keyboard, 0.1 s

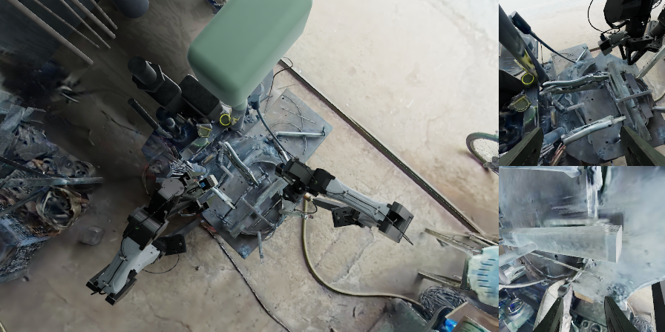R 147 1154 -50, -35 88 -32, 67 47 57, 42. L -137 930 -14, 61 71 35, 51 0 -86, 78. Camera 2073, -1 100 5, 100 1 0

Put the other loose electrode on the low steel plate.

R> d2 f5 s1 k3 e7 l2 x8 L> x1
